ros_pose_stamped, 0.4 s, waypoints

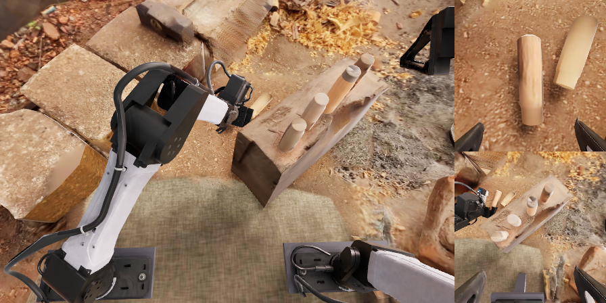R 271 -296 542, 48 -1 -88, 0 -100 1, 92. L 475 -42 69, 49 -18 -85, -34 -94 0, 92. Camera 53 -4 784, 37 -2 -93, -3 -100 1
right_pose: {position: {x: 0.2711, y: -0.2957, z: 0.5417}, orientation: {x: 0.969, y: 0.002, z: 0.247, w: 0.004}}
right_gripper: {position: 0.0918}
left_pose: {position: {x: 0.4751, y: -0.0420, z: 0.0688}, orientation: {x: 0.947, y: -0.168, z: 0.269, w: 0.047}}
left_gripper: {position: 0.0918}

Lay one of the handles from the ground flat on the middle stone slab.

left_pose: {position: {x: 0.4991, y: -0.0537, z: 0.0078}, orientation: {x: 0.948, y: -0.159, z: 0.273, w: 0.046}}
left_gripper: {position: 0.0776}
